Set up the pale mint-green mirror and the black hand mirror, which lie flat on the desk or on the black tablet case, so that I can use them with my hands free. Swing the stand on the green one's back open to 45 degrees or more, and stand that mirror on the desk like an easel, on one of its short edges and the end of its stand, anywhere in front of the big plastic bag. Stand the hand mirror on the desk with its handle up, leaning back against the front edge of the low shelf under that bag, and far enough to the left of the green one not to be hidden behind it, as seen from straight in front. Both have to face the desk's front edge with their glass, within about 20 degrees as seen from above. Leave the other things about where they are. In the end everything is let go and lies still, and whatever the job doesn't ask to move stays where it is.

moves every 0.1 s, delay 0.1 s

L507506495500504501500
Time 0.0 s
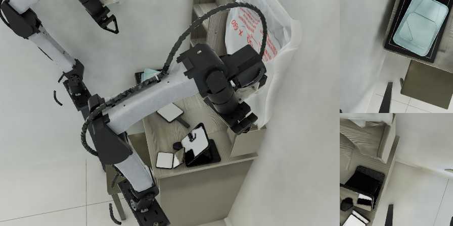C548 R542634365541588525553499415093 L441634482539588525553500415093

L514512489500508502500
L522519483500513503500
L529523478501517504500
L527519480501515503500
L529519479501516502494
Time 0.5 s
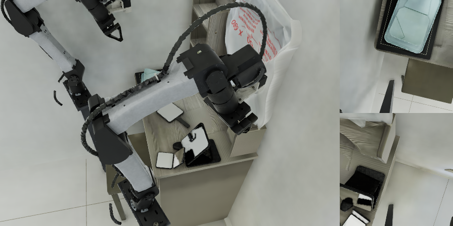C548 R542634365541588525553499415093 L448641477537591520541503409093

L530519478501517502494
L530521478500518502500
L532522476500519503492
L533522475500519503492
L532521475500519502500
